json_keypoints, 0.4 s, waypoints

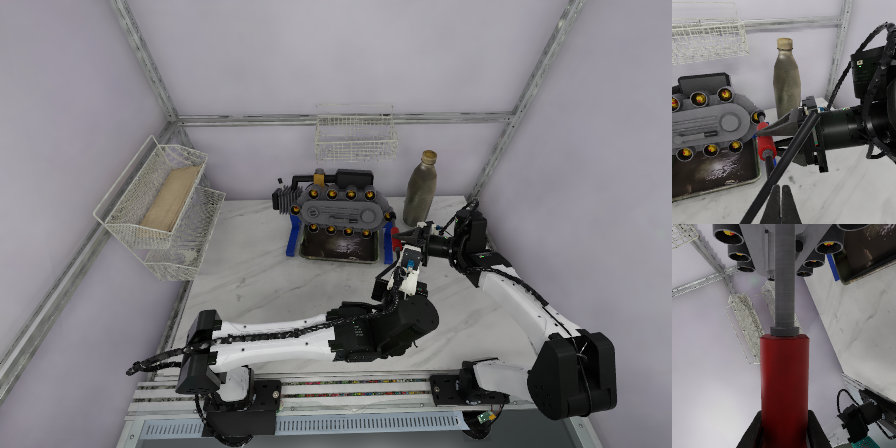R 323 -119 272, 37 89 -25, -39 -9 -92, 24. L 191 -99 359, 92 -34 -19, -35 -94 -1, 0. Camera -118 58 881, 64 -1 -77, -2 -100 0
{"right": {"points": [278.2, -226.0, 302.5, 331.5, -116.7, 292.6, 314.3, -120.8, 252.3]}, "left": {"points": [80.1, -58.1, 382.5, 187.0, -108.2, 359.2, 194.0, -89.4, 359.3]}}

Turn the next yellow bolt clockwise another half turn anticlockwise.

{"right": {"points": [270.6, -226.3, 301.1, 316.6, -116.9, 280.7, 308.6, -118.8, 262.4]}, "left": {"points": [80.0, -51.8, 376.9, 187.1, -100.8, 352.0, 193.9, -82.1, 352.6]}}
